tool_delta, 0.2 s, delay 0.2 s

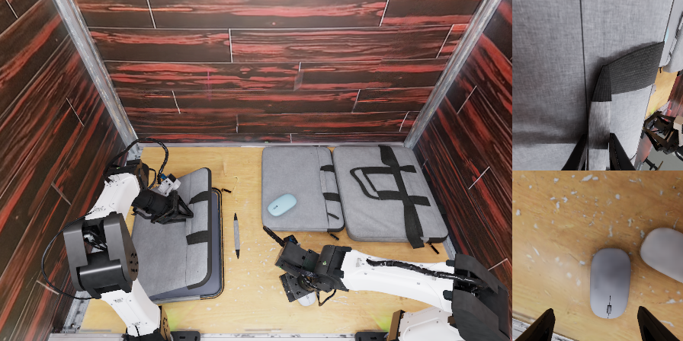R 114 822 269, -13 96 23, 91 2 41, 79. L -215 764 444, 63 77 9, 77 -63 7, 18. Camera 905, -1 78 63, 100 1 0

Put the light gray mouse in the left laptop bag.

R487511510494498507501 L501509494498501504482
